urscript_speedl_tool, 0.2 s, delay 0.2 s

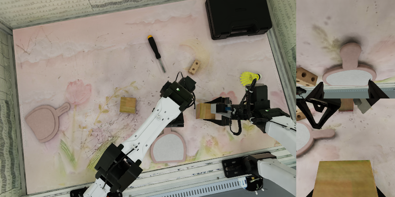R 229 777 63, -86 51 6, 7 0 100, 59. L 71 770 12, 0 94 -35, 100 2 5, 60. Camera 832, 0 99 15, 100 0 0

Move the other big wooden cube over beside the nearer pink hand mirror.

speedl(in_tool([-0.010, 0.001, 0.006, -0.01, 0.00, -0.02]), a=5) # right
rq_move(203) # right
speedl(in_tool([0.011, 0.006, 0.027, -0.04, -0.01, 0.01]), a=5) # left
rq_move(88) # left
